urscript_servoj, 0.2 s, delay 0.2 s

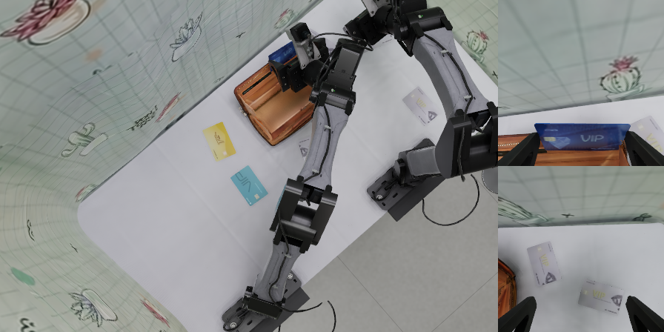R joints -27 87 65 -40 -12 -22, 343 -363 129, 50 -2 -87, -4 -100 0, 92. L joints -59 132 109 -31 -44 -35, 394 -185 104, 81 1 -58, -9 -98 -15, 85. Camera 173 115 1280, 7 -5 -100, -65 -76 0
servoj([-0.4799, 1.5155, 1.1277, -0.6967, -0.2019, -0.3907]) # right
rq_move(1) # right
servoj([-1.0225, 2.3108, 1.9022, -0.5456, -0.7716, -0.6100]) # left
rq_move(18) # left

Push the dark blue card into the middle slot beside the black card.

rq_move(0) # right
servoj([-1.0105, 2.3243, 1.9440, -0.6382, -0.7148, -0.7214]) # left
rq_move(35) # left
